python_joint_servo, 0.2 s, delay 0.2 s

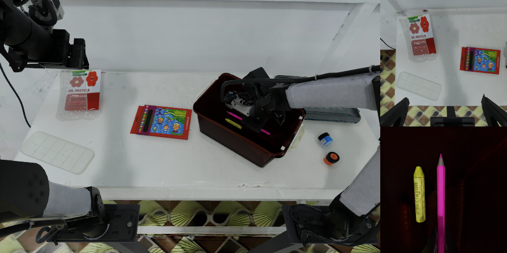R joints 32 102 57 -26 10 -26, 329 -134 31, 37 4 -93, 78 -55 29, 8. L joints 12 76 99 -86 6 12, 267 350 320, 48 0 -88, -2 -100 -1, 92. Camera -130 75 654, 58 -1 -82, 0 -100 2
right.servo_j([0.563, 1.774, 0.998, -0.454, 0.167, -0.457])
right.gripper.move(0.008)
left.servo_j([0.201, 1.325, 1.728, -1.494, 0.105, 0.203])
left.gripper.move(0.092)

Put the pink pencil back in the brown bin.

right.servo_j([0.572, 1.793, 0.981, -0.420, 0.187, -0.461])
right.gripper.move(0.000)
